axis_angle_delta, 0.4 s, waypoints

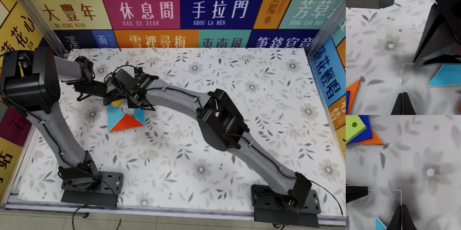R 332 196 17, 46 20 -87, 25 -97 -9, 2. L 346 262 16, 20 -75 -63, -97 -26 0, 2. Camera -92 1 726, 45 8 -89, 9 -99 -4

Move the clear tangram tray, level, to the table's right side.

right position: -0.1 0.2 0.7; rotation: 0.72 0.68 0.14 0.6; gripper: 0.0
left position: 0.1 0.1 0.7; rotation: 0.99 0.12 0.05 0.6; gripper: 0.0
